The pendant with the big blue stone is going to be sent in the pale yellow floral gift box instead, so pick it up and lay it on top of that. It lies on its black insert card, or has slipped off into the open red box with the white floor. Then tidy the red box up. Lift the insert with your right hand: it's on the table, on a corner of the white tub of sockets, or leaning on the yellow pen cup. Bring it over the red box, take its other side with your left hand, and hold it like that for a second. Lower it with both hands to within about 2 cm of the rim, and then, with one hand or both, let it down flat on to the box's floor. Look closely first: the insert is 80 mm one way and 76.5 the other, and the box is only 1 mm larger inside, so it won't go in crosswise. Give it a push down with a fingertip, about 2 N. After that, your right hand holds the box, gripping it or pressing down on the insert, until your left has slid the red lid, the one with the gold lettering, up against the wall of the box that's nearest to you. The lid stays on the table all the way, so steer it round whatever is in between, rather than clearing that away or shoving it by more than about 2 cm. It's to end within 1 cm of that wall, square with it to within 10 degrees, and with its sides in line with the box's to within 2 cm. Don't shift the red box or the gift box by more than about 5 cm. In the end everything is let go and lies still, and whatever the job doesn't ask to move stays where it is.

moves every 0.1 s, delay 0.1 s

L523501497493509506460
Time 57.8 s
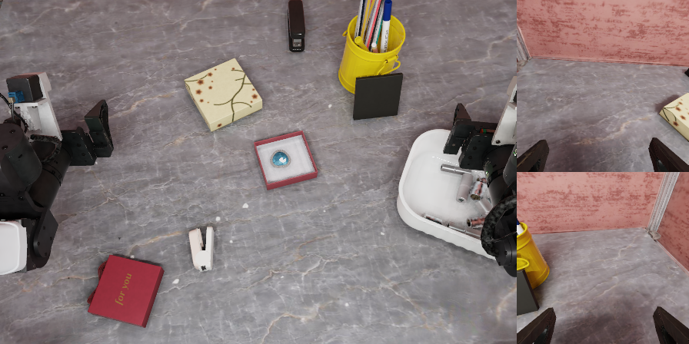C564 R588651349513529595599500487094 L429649350504528596600491499094

L547502494487519511460
L565500493482527516472
L569500492480530519491
L568509487476530520495
L567519481473531522500
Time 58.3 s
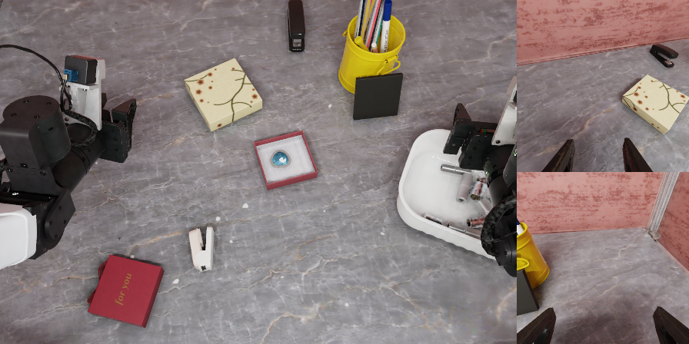C564 R588651349513529595599500487094 L447646350521539590597501477046

L565521478472531522500
L563523478472531523500
L562525476471531524500
L561523474472532524500
L559520473472532524500
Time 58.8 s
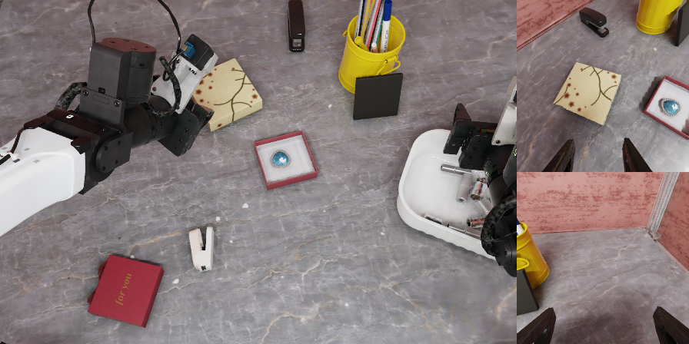C564 R588651349513529595599500487094 L480647348539570559575513435046

L557519472472532523500
L550524471473529522500
L543530469474527521500
L523540470479519517500
L508546474483513513500
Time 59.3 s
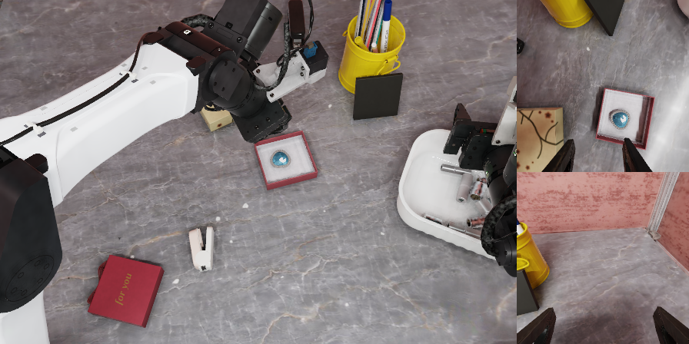C564 R588651349513529595599500487094 L506650346537588528545509411046

L497540478488508509500
L497530488492505505500
L498519491494503503500
L498514492495502502500
L498511493496502501500
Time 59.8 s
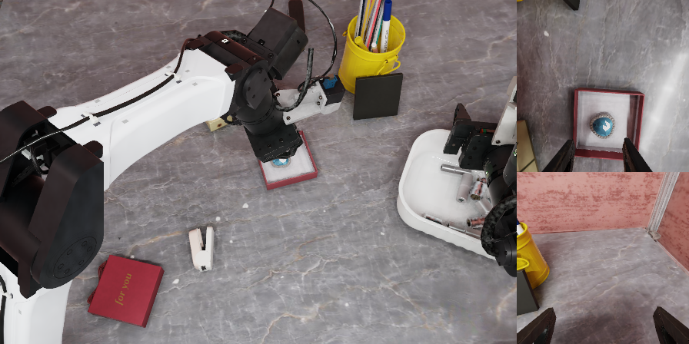C564 R588651349513529595599500487094 L510662341530594514535503406046

L498510493496502501500
L498509493496502501500
L498509493496501501500
L498509493496501501500
L498509493496501501500
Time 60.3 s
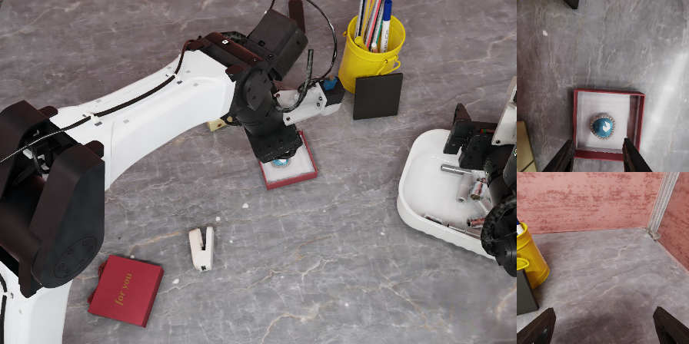C564 R588651349513529595599500487094 L510662341530594514535503406046

L497508493496501501500
L497508493496501501500
L498507494496501501500
L499506494496501501500
L499506494496501501500
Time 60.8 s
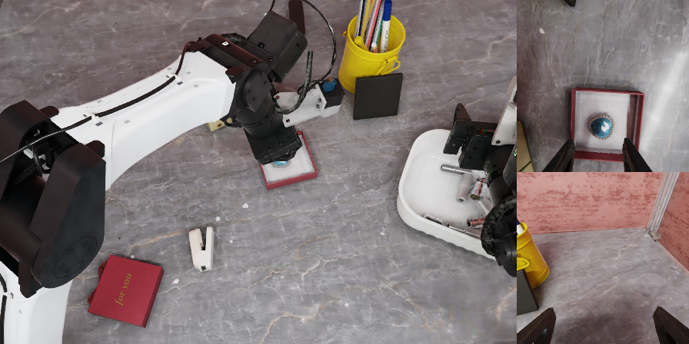C564 R588651349513529595599500487094 L510663341530594513535502406046

L499506495497501501500
L498506495497501501500
L498506495497501501500
L498506495497501501500
L498506495497501501500
L498506495497501501500
L498505495497501501500
L498505495497501501500
L498504496
L499502497
L499502497
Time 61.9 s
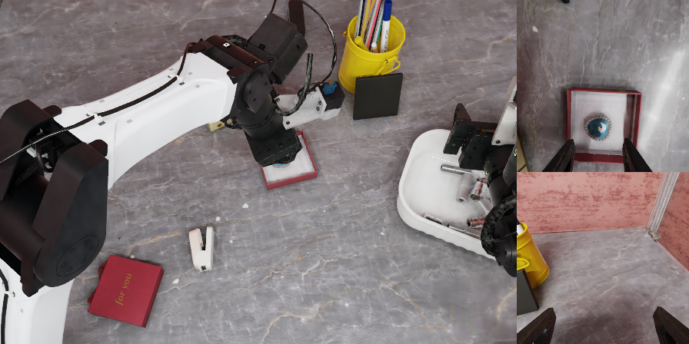C564 R588651349513529595599500487094 L510664340530595511534501406046

L499502497
L499502498
L498502498
L498502498
L499501498
L499501498
L499502498
L499502498
L499501498
L499501498
L499501498
L499508499
L500514501
L501520502
L503522504
L503518504
L503513505
L503508504
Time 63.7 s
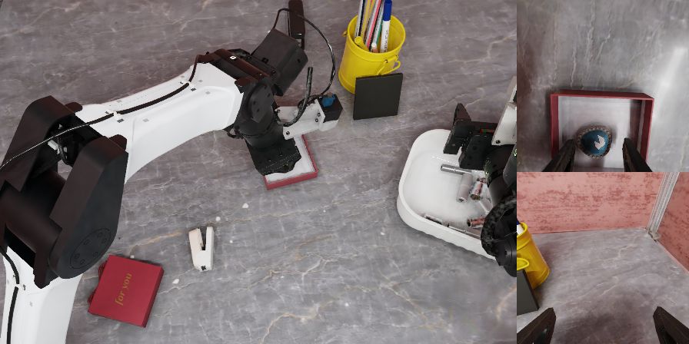C564 R588651349512529595599500487094 L509672340528595509533499406046

L503506504
L502504503
L501503502
L501502502
L501501502
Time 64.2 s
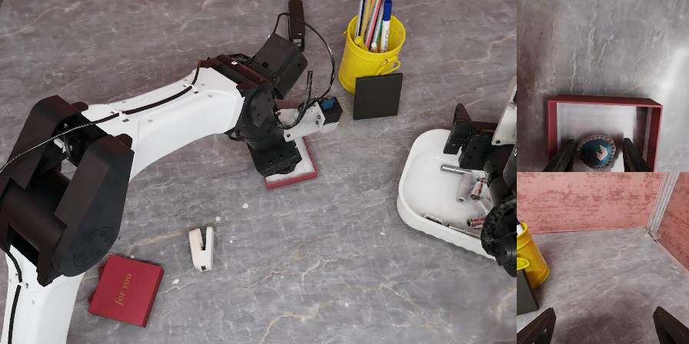C564 R588651349512529595599500487094 L510674340529595510533500406046

hold
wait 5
L500501501500500500480
L500501501500500500480
L499501500500500501490
L499501500499500501493
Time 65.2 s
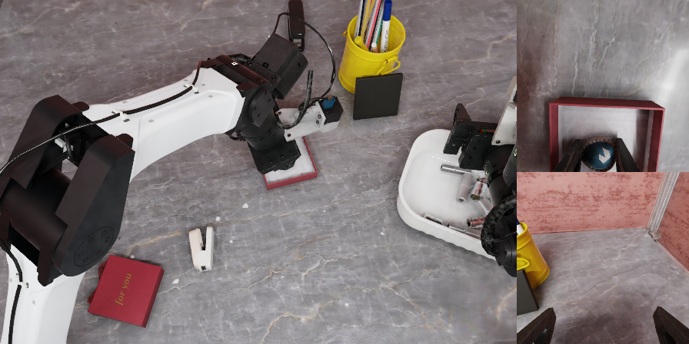C564 R588651349512529595599500487094 L510674341530595511533500406033

L499501500499500501493
L499500500499500501493
hold
hold
hold
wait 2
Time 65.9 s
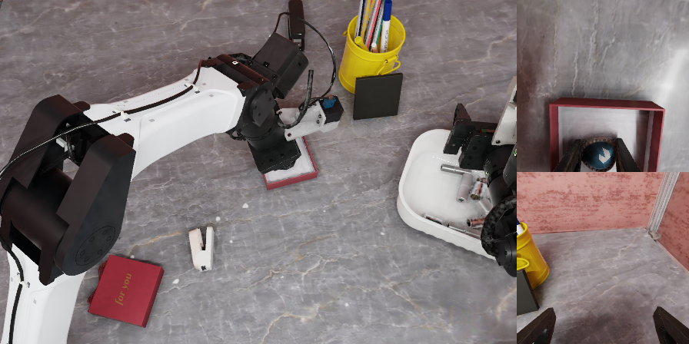C564 R588651349512529595599500487094 L510674341529595510533500406033

hold
hold
L497474501500499500490
L495448503500498500490
L483433517501493499504
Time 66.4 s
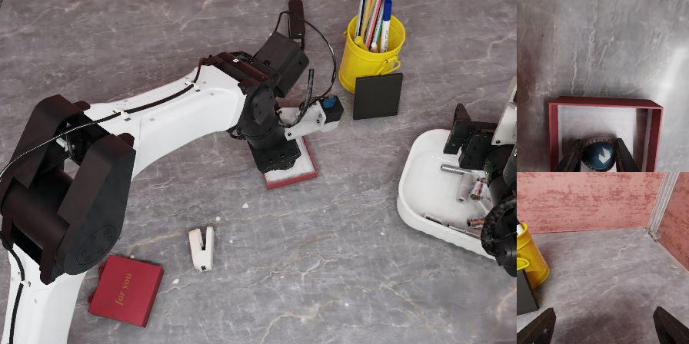C564 R588651349512529595599500487094 L510672341528595509533499406033

L471428529502488499500
L451446539501481500490
L441464545500477500490
L438485547498475501504
L441497548498475501500
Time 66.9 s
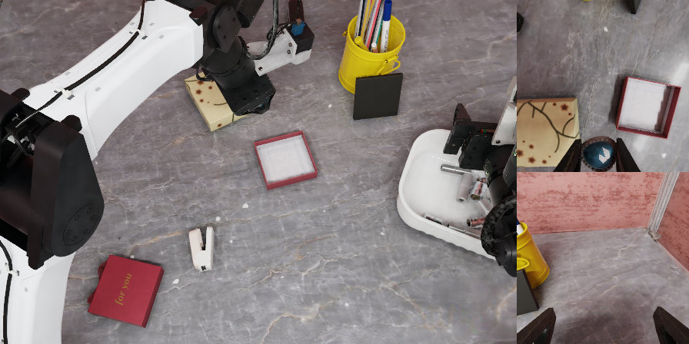C564 R588651349512529595599500487094 L497652357529594517549500413033

L461518537498481502490
L478532524498488502490
L493532514500493501504
L502528511502496500500
L502518510503497500490
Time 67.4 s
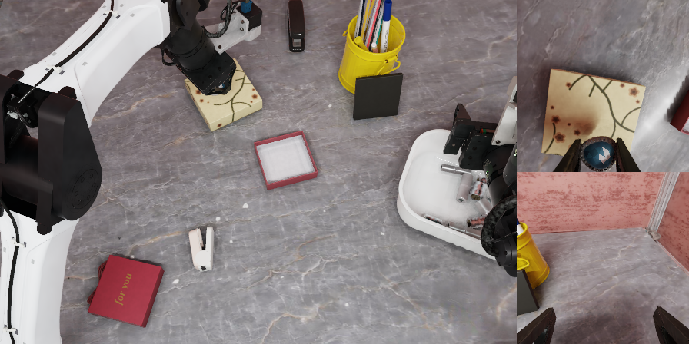C564 R588651349512529595599500487094 L483662368524596517564498424033

L503510511504497500490
L502504508504497500504
L502500506503497500500
L501499504503497500490
L501498503502498500490
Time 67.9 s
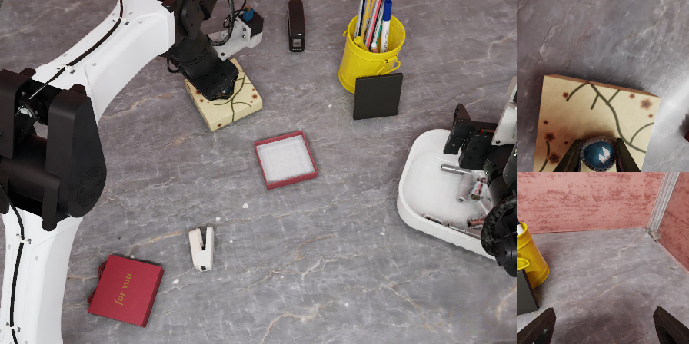C564 R588651349512529595599500487094 L484666370524595518565498424033

L500498503502498500504
L500498502
L501498502502498500490
L502498502
L501498502
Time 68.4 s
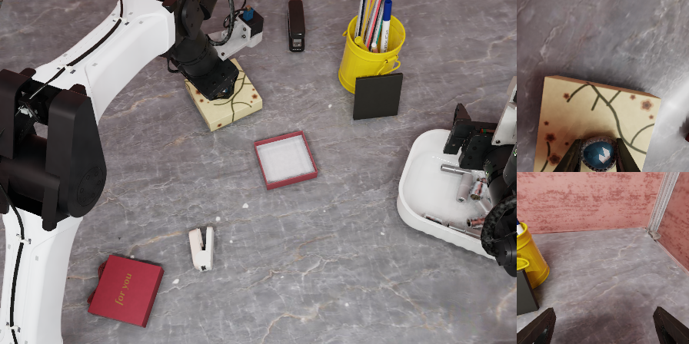C564 R588651349512529595599500487094 L484666370524595518565498424033

L501498502502498500504
L501498502
L501498501502498500490
L501498501
L501498501502498501504
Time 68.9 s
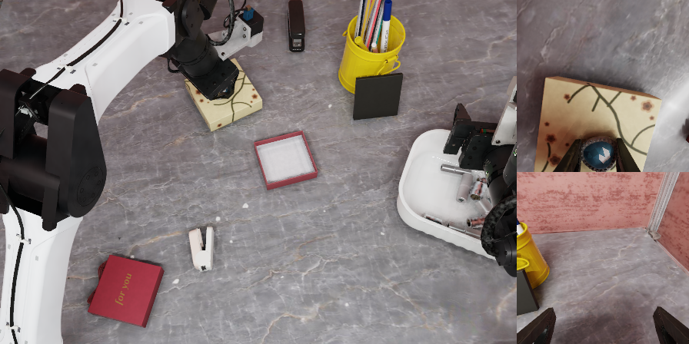C564 R588651349512529595599500487094 L484667371524595518565498424033

L501497501
L501497502502498500490
L500497502502498500540
L500497502502498501540
L501497501502498501540
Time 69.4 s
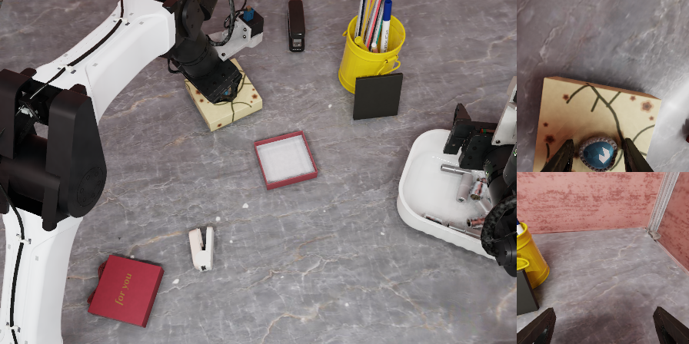C564 R588651349512529595599500487094 L484667370524595518565498424059

L500497502502498501522
L500497502502498501514
L500497502
L500497501
L500497502
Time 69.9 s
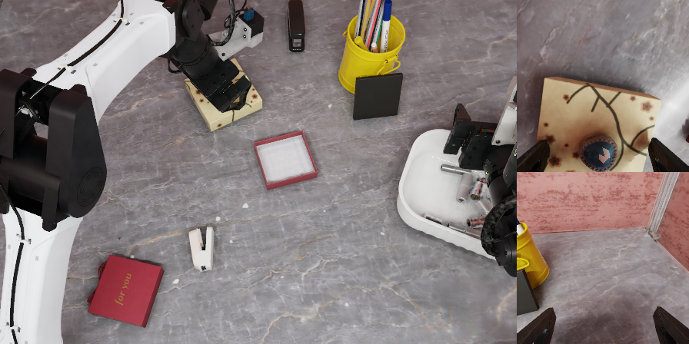C564 R588651349512529595599500487094 L484667371524595519565498424093

L500497502
R485486505497497500500 L498475496502499499500
R470473510495494500500 L496452489503500498500
R451469517492490501500 L493436475508504492500
R443478520488489501500 L491421463513508485500
R441500518481489500500 L488422451520514477500
R442512516478489500500 L488431452526518471500
